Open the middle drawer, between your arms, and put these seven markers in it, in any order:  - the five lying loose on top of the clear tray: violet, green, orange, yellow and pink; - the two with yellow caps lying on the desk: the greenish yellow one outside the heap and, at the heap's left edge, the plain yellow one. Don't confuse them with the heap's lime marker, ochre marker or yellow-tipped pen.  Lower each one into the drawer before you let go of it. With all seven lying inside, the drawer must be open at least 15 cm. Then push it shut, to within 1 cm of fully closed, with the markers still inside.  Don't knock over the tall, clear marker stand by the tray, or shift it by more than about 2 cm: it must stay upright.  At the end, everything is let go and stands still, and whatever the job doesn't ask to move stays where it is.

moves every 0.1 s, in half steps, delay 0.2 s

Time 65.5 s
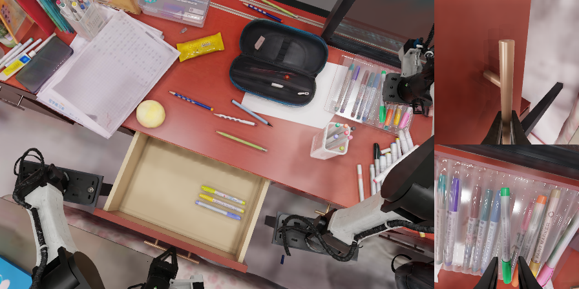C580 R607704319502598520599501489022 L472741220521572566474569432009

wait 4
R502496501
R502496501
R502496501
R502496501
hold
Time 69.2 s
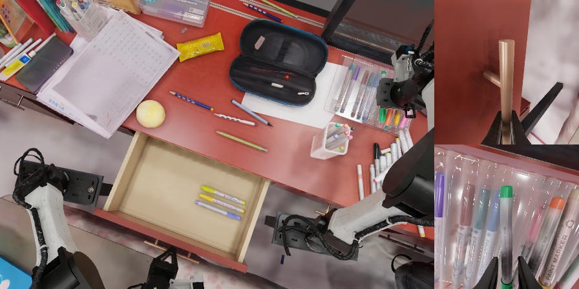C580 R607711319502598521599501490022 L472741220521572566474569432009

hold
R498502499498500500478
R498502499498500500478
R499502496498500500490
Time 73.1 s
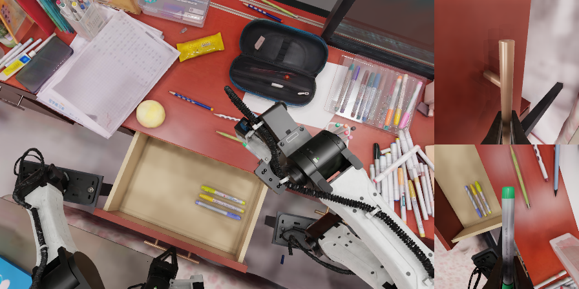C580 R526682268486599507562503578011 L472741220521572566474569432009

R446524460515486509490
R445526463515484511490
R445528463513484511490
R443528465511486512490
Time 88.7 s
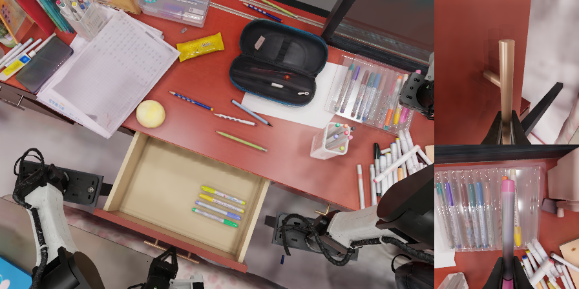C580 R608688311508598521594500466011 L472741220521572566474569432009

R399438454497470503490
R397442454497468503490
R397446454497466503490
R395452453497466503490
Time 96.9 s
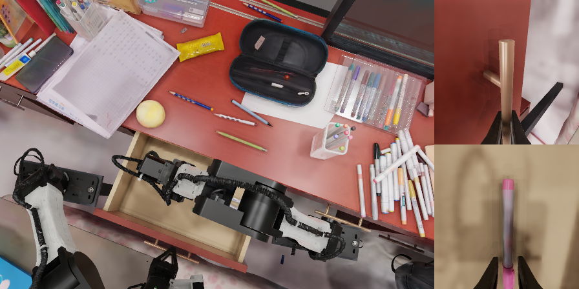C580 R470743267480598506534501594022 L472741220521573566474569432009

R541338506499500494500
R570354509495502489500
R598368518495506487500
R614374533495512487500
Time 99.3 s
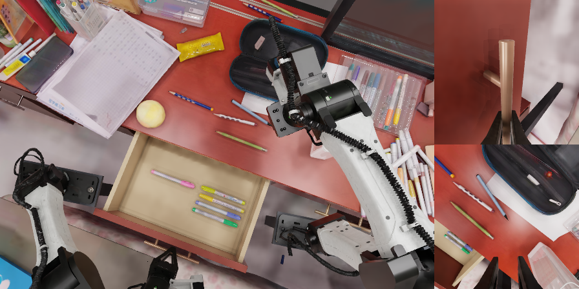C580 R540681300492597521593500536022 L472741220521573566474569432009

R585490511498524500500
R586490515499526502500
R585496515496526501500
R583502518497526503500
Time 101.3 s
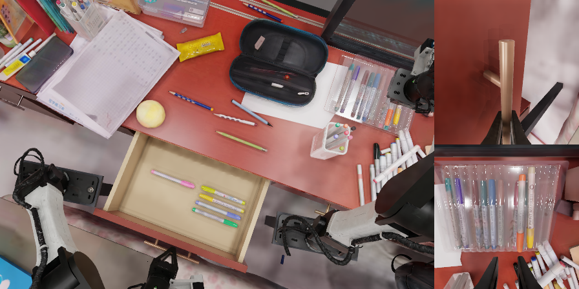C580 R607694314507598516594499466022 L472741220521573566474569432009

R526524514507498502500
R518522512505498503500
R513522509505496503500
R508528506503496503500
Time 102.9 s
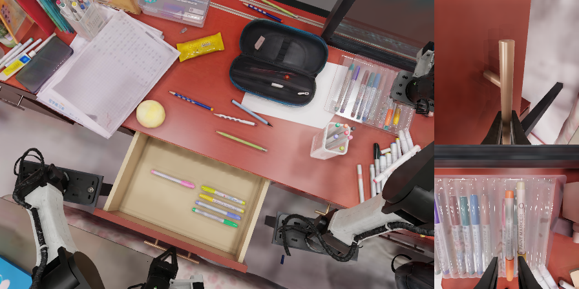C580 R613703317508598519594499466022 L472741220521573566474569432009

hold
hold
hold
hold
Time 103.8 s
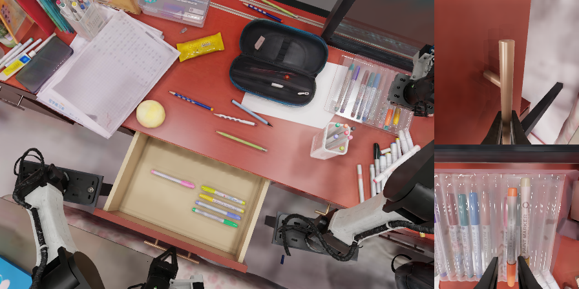C580 R612706316506598519595501467022 L472741220521573566474569432009

R503516505
R503514503
R503514503
R503516503
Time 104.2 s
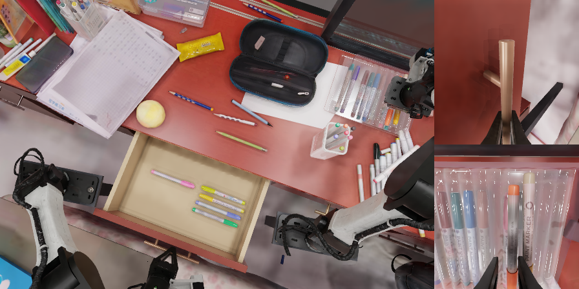C580 R612709316506598519595501467022 L472741220521573566474569432009

R503516503
R503512503
R502506501
hold
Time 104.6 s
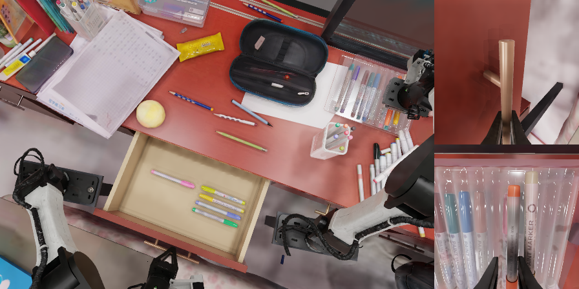C580 R612711317506598519595501467022 L472741220521573566474569432009

hold
R500502502500502500479
R502502501500502500479
R500502500500502500490
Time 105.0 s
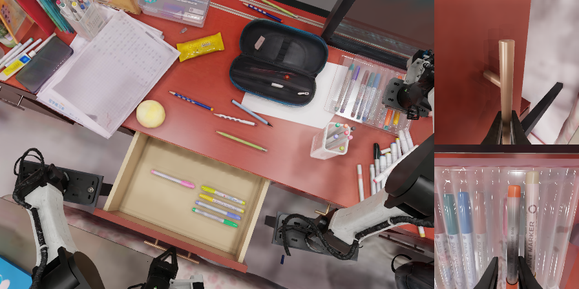C580 R612711317506598520595501467011 L472741220521573566474569432009

R500502500500502500490
R500502500500502500490
R500472500
R500442500
R482396494500498500490
R465354491501496498490
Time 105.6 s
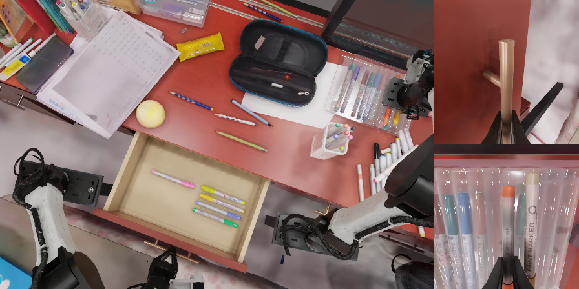C580 R612711317506598519595501467011 L472741220521573566474569432009

R428338477501488498490
R434370476501488498490
R410384465498484500490
R400402456494478501490
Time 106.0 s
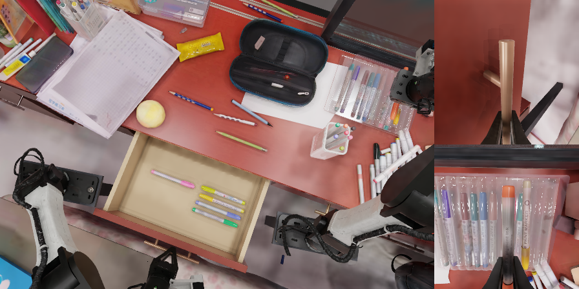C580 R607693317507597522596500471011 L472741220521573566474569432009

R382396450494470501490
R382398452500466498490
R394410451500468498490
R405426450500468500490
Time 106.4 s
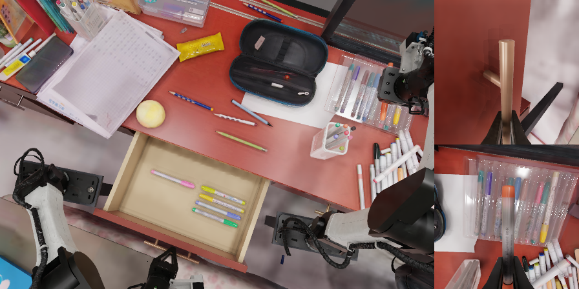C580 R592683313503598521599501484011 L472741220521573566474569432009

R407442450496468501490
R404450448498468500490
R401454445498466500490
R402464441498466500490
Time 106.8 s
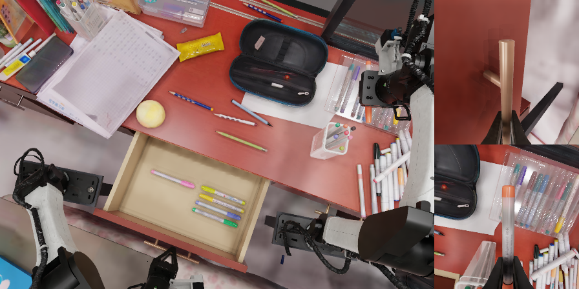C580 R578676310500598522600500499011 L472741220521573566474569432009

R404472438496468499490
R407478437496470499490
R410484439496470499490
R414488438498474499490
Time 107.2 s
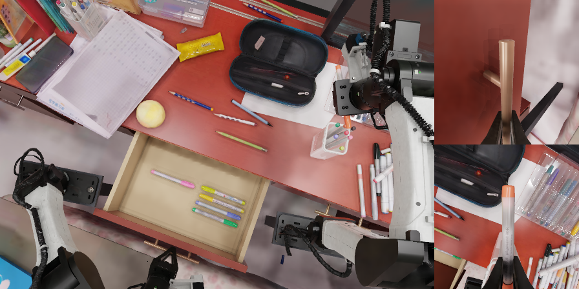C580 R561673304495597522598500521011 L472741220521573566474569432009

R418490438498474499490
R421494440498476499490
R423498443500476498490
R426500445501476498490
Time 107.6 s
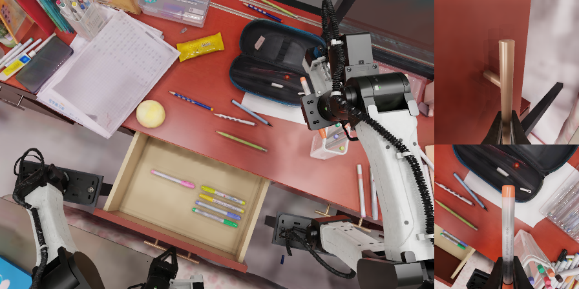C580 R547674298491598520594501535011 L472741220521573566474569432009

R427504451503476497490
R427504457506478499490
R428506463508478498490
R428508469510478499490
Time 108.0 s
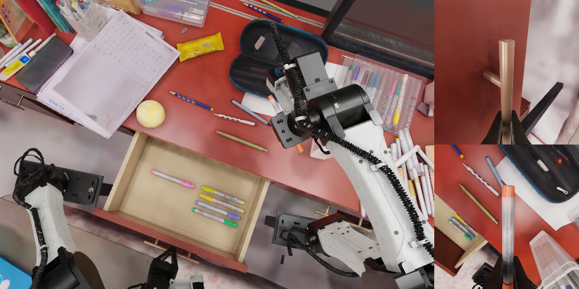C580 R533678290489598513586503550011 L472741220521573566474569432009

R429510473511478501490
R429514475511478501490
R428520475508478500490
R426524478508476500490
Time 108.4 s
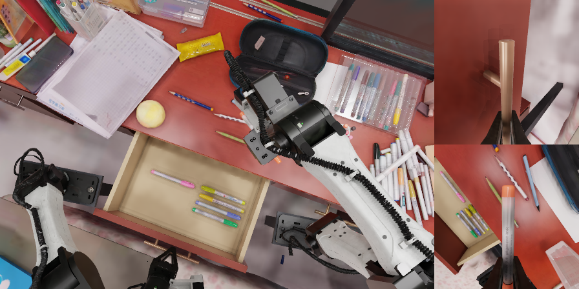C580 R521682283486598512578503563011 L472741220521573566474569432009

R426526478508476498490
R426526478508476500490
R424524478508476500490
R424526478509476502490
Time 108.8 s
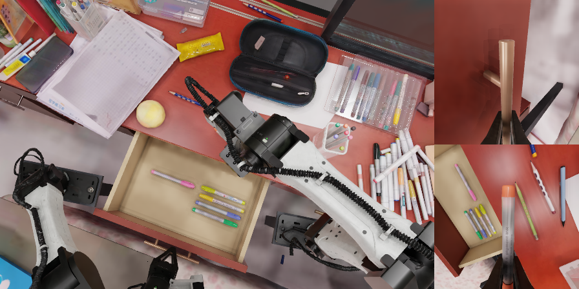C580 R509687278484598510567503574011 L472741220521573566474569432009

R422524479509476502490
R420524477509474502490
R418522478509474502490
R414518481509476504490
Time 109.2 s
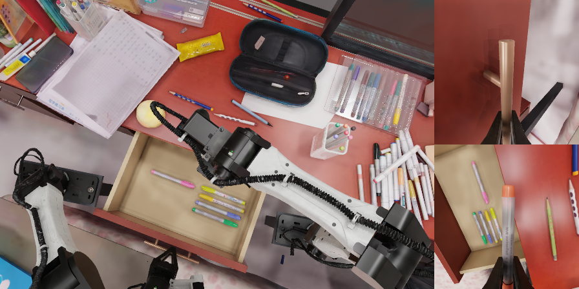C580 R497694272484598507555503583011 L472741220521573566474569432009

R409510484510476508490
R403504486513478509490
R403504484511480510490
R402508482511482510490
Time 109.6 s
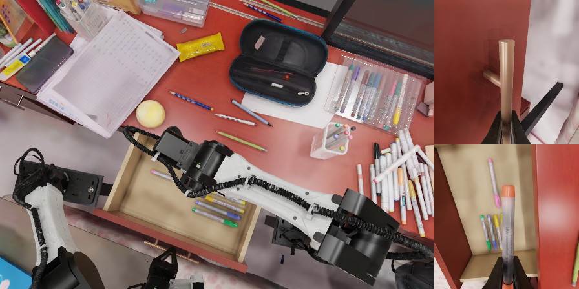C580 R487702267485599504544503590011 L472741220521573566474569432009

R404510481511486510490
R415524483510490508490
R422536487510494508490
R432546491508496508490
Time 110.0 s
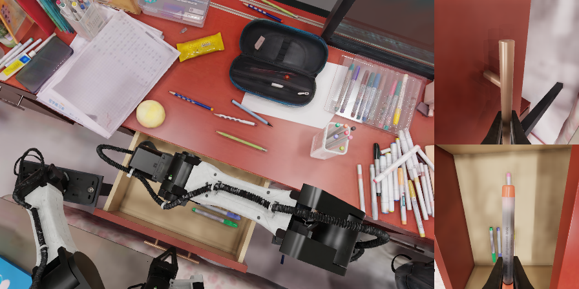C580 R474708262484599503535503593011 L472741220521573566474569432009

R446554499508500508490
R456558505509500510490
R466564505511500510490
R480574501510500506490
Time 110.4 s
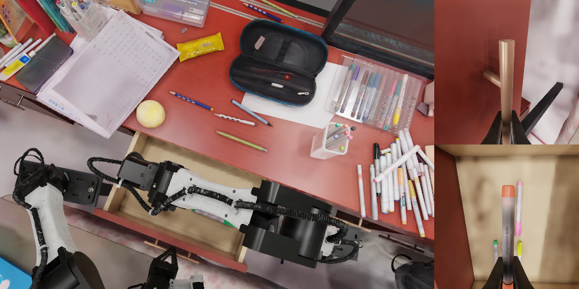C580 R468720261483599503534503594011 L472741220521573566474569432009

R485580500507500504490
R484578502508500506490
R480548503508500506490
R478540504508500508490
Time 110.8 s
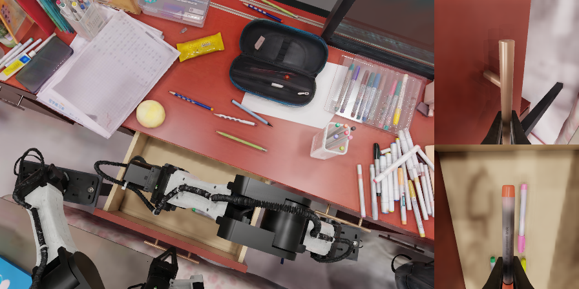C580 R468734261484599503534503594011 L472741220521573566474569432009

R479534505508500508490
R484540502508500506490
R492540500507500502490
R492532500506500500490
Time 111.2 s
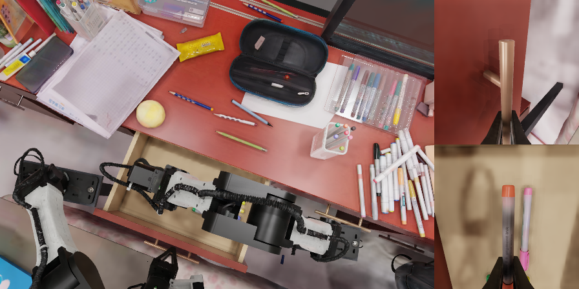C580 R467742261481598504534503594011 L472741220521573566474569432009

R488522501507500502490
R488516501507500502490
R490512501507500502490
R492512500506500500490
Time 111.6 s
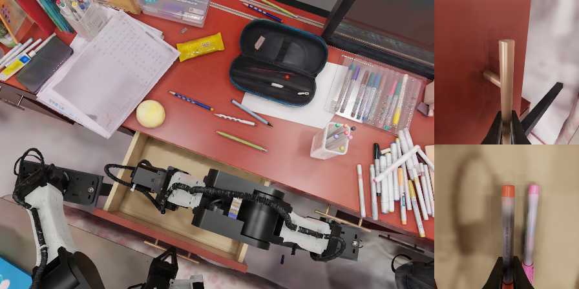C580 R467748261481598504534503594011 L472741220521573566474569432009

R494514500
R496516499
R496510499
R494504500
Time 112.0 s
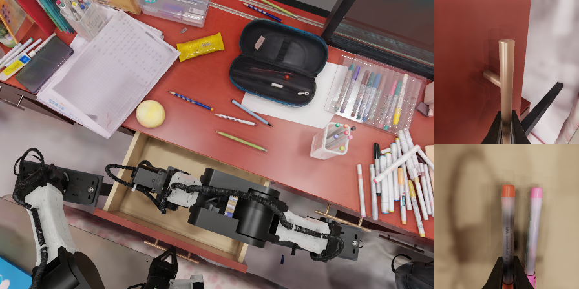C580 R467751261481598504534503594011 L472741220521573566474569432009

R492498500506500500490
R494496500
R496498499
R496498499
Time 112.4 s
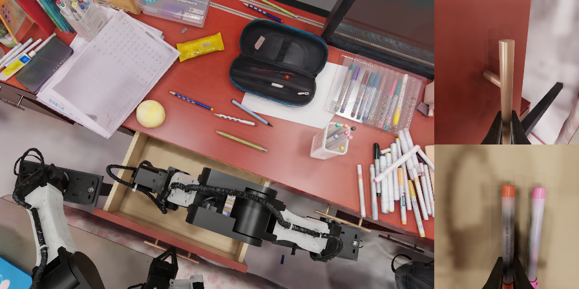C580 R466751261480598504533503594011 L472741220521573566474569432009

R496498499
R496498499
hold
R499498502
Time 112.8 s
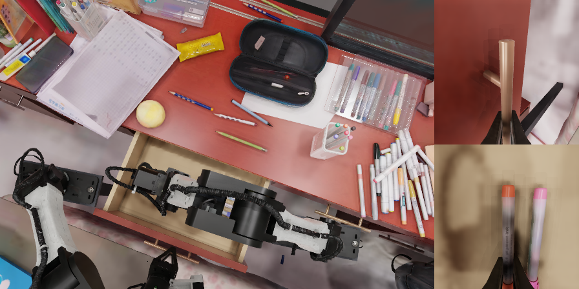C580 R466751261481598506533501594011 L472741220521573566474569432009

R499498502
R498498500
hold
hold
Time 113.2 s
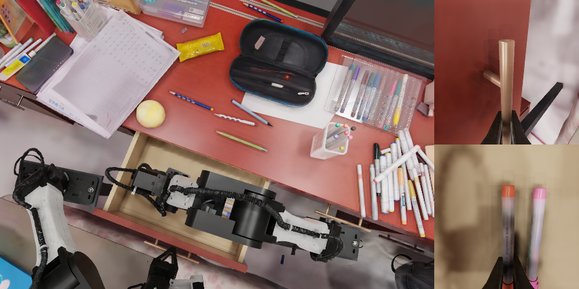C580 R466751261481598507534500594012 L472741220521573566474569432009

R498496500500500500518
R498496500500500500518
R498476500500500500515
R498456500
R496406501
R494358501
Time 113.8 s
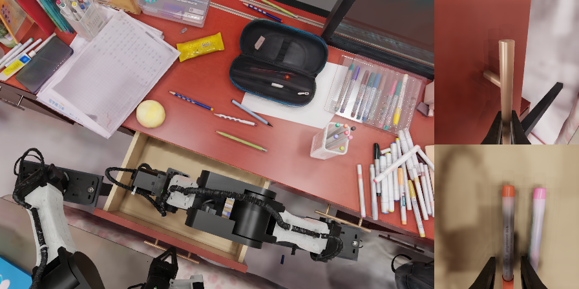C580 R467751261481598507534500594028 L472741220521573566474569432009

R493318506
R495358505
R517370504
R554382509496500491500
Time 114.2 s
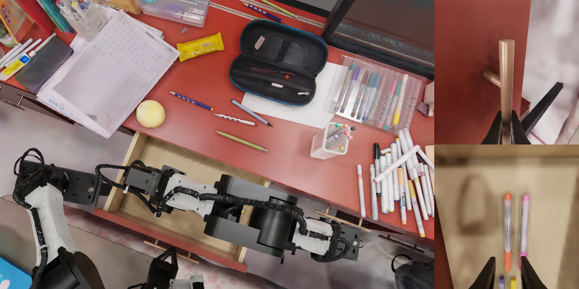C580 R463730262476597508534500594028 L472741220521573566474569432009

R575364518495502489500
R590350535497506497500
R603352548498510499500
R610390544497512497500
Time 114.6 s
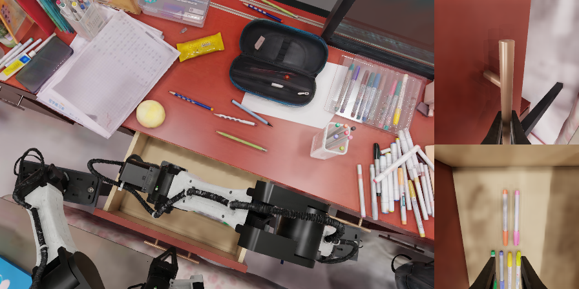C580 R469714264479597508536500593028 L472741220521573566474569432009

R609426532494514493500
R605450523494514491500
R608464518494516491500
R606462520494520493500
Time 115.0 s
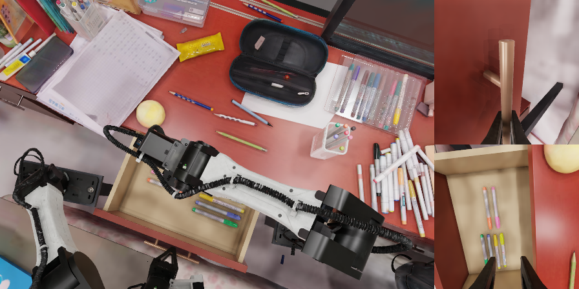C580 R481698274478597512545499589028 L472741220521573566474569432009

R604460521495524495500
R601458522493526498500
R602462519493526498500
R602464517493526496500
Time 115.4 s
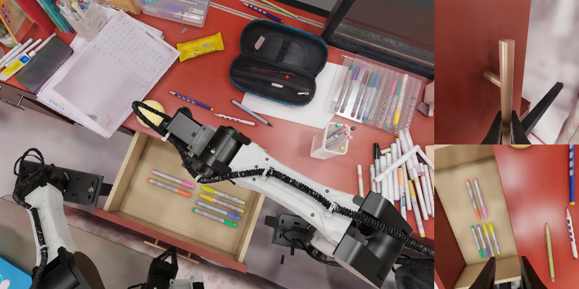C580 R494693280481597515557499582028 L472741220521573566474569432009

R603468515493526496500
R602470513493526498500
R601468513494526500500
R600470509494526500500
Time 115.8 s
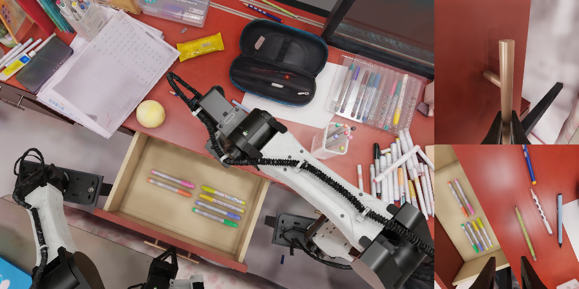C580 R508688288484597517571499571028 L472741220521573566474569432009

R599474508493524498500
R597474506494524500500
R595474507496524501500
R591472508497524503500
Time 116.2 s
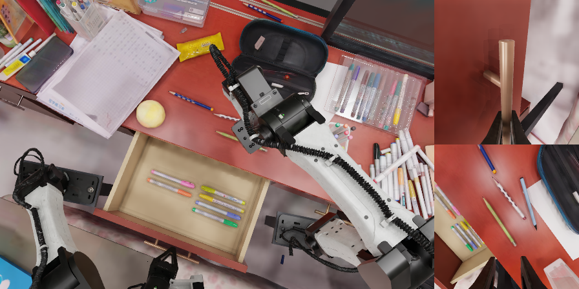C580 R524684294489598519583498555028 L472741220521573566474569432009

R589472508497522503500
R587474509497522503500
R584472512499522504500
R582470512501522506500
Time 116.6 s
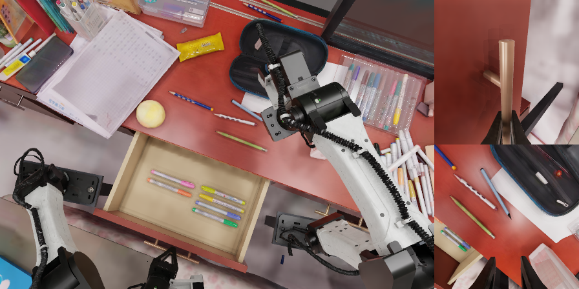C580 R538683298494598519591498542028 L472741220521573566474569432009

R582474512501522506500
R582480512500522506500
R580482513500522506500
R580490513498522507500
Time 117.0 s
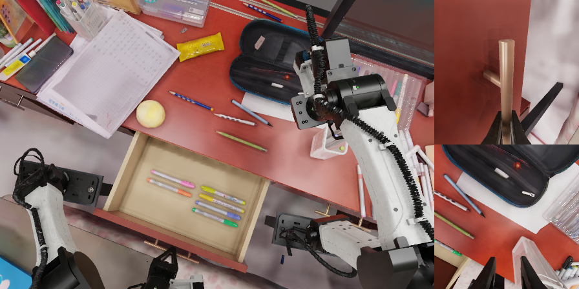C580 R553681303497598521596497526028 L472741220521573566474569432009

R577496511498520507500
R577500511498520507500
R576500514500522506500
R577500517501522506500
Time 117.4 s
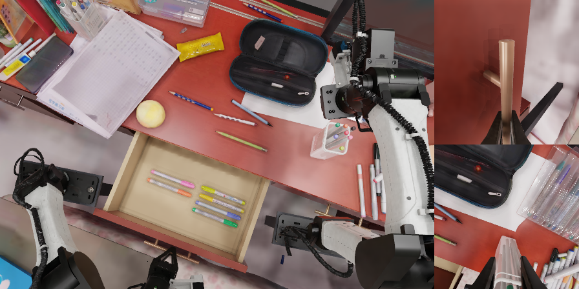C580 R567681306500598521599497510028 L472741220521573566474569432009

R577502519503522505500
R580504521503522505500
R581504525505524505500
R582506529509524504500
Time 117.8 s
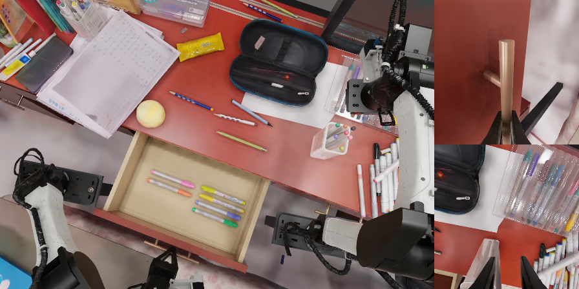C580 R581683308503599517600498494028 L472741220521573566474569432009

R584508530509520504500
R584510528511518503500
R586510529511516503500
R584514528511512501500
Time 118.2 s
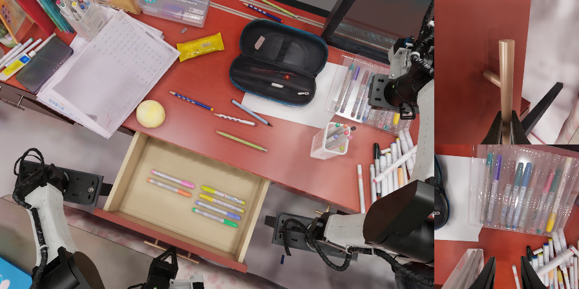C580 R597687311505599516598498478028 L472741220521573566474569432009

R584516528511508501500
R581518527511506501500
R557510522511502501500
R542518520511498501500
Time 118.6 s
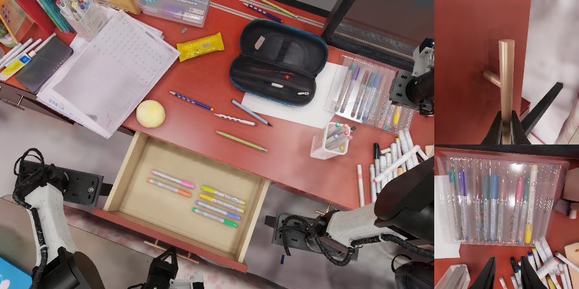C580 R608692313506599515596498471028 L472741220521573566474569432009

R527522518511496501500
R525530518509496504500
R524532512507496504500
R518532508507496504500
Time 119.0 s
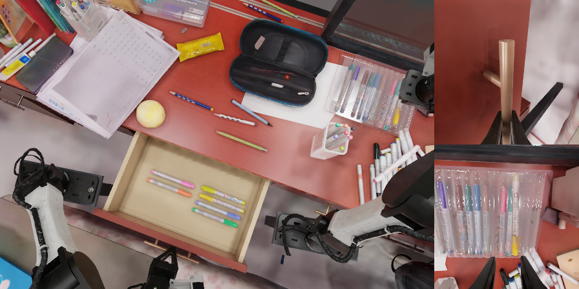C580 R614695315508598517595498470028 L472741220521573566474569432009

R514526505507496504500
R509522504507496504500
R508524500505496505500
R504524499503496505500
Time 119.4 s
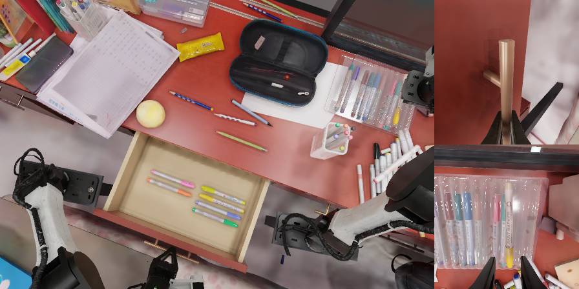C580 R617698316508598518595498470028 L472741220521573566474569432009

R501526498503496505500
R499526496503498505500
R499524496501498506500
R499518496501498506500
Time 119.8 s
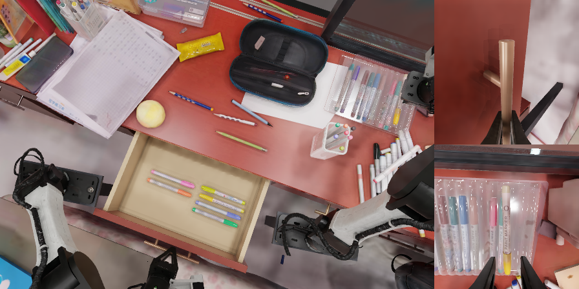C580 R618701316508598519595498470028 L472741220521573566474569432009

R499512496503498505500
R499508496503498505500
R499508496503498505500
R499508494503498505500
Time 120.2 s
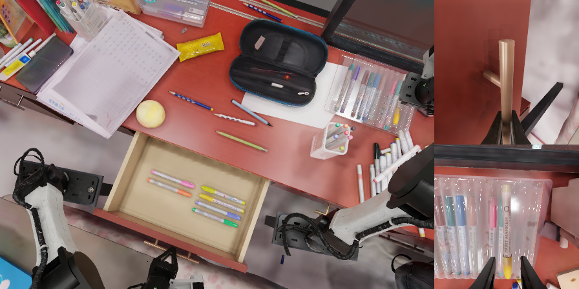C580 R618702316508598518595498470028 L472741220521573566474569432009

R497506497503498505500
R497504497
hold
hold
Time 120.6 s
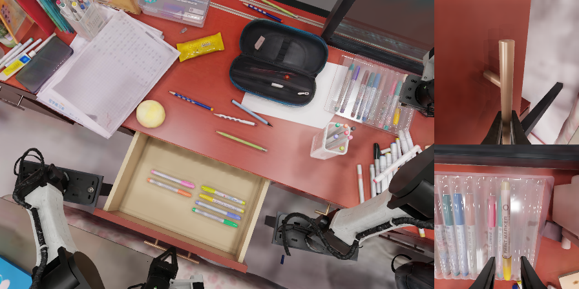C580 R618703316506598519596500470028 L472741220521573566474569432009

hold
hold
hold
hold
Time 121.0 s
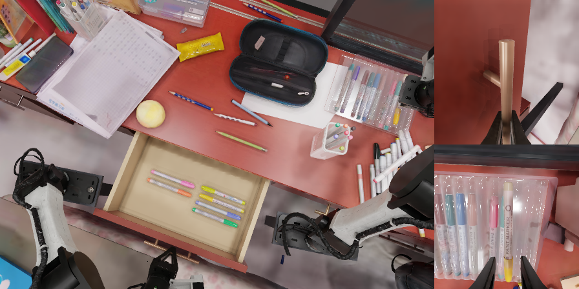C580 R617704316505598520596501471028 L472741220521573566474569432009

R500510500
R500520500
R500520500
R501520504
R503520505
R503522503
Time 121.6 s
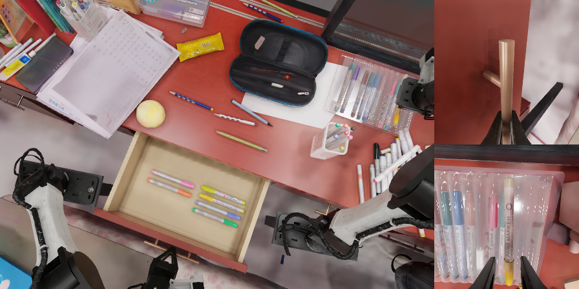C580 R617706315505598520596501471028 L472741220521573566474569432009

R500522502
R500524502
R500528502
R500528502
